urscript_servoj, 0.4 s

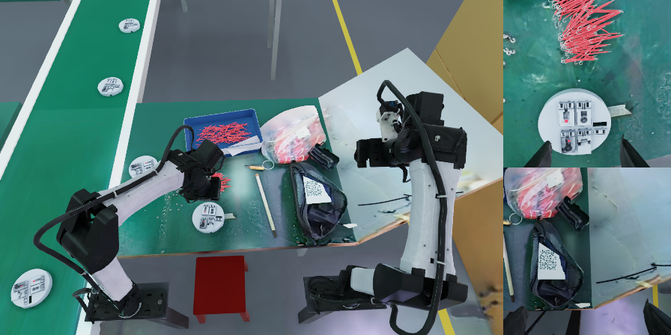R joints -13 76 99 -83 -5 -12, 274 -356 330, 50 -1 -86, 0 -100 2, 92. L joints -38 101 76 -54 0 -32, 290 88 106, 17 -12 -98, -11 -99 10, 52. Camera -128 -31 934, 53 -2 -85, -4 -100 0
servoj([-0.2331, 1.3322, 1.7269, -1.4572, -0.0949, -0.2037]) # right
rq_move(0) # right
servoj([-0.6615, 1.7667, 1.3257, -0.9344, 0.0018, -0.5544]) # left
rq_move(112) # left

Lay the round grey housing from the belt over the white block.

halt
